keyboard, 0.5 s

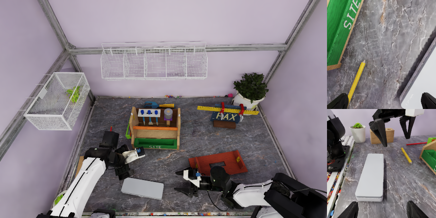R 50 770 221, -97 21 13, 13 0 99, 60. L -168 767 301, 35 91 24, 34 11 -93, 87. Camera 872, -1 77 64, 100 2 0

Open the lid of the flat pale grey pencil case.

L> d14 f39 s45 k3 e19 j3
